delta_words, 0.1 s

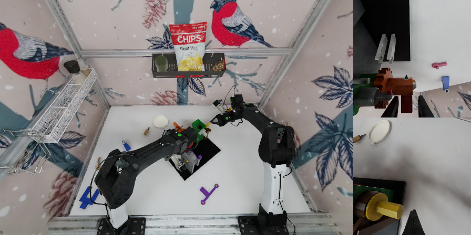R 217 708 570, -66 71 26, 65 36 67, 0. L -55 694 367, -33 85 40, -79 -2 -61, 26. Camera 798, -1 76 65, 100 1 0

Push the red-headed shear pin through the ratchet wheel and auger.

R right 0 tipaway 0 L right 6 up 35 near 6 tipaway 1 tipright 2 open 1
